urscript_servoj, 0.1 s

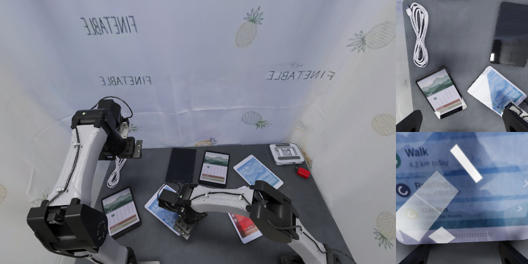R joints 69 131 102 -60 1 18, 157 99 13, 1 0 -100, 77 -64 1, 80. L joints 2 94 103 -85 1 2, 329 322 249, 23 1 -97, 1 -100 0, 92. Camera -76 54 812, 67 0 -74, -3 -100 -3
servoj([1.2047, 2.2866, 1.7746, -1.0416, 0.0242, 0.3208]) # right
rq_move(32) # right
servoj([0.0413, 1.6357, 1.7890, -1.4825, 0.0193, 0.0325]) # left
rq_move(0) # left

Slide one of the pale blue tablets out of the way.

servoj([1.2052, 2.3139, 1.8168, -1.0731, 0.0207, 0.3541]) # right
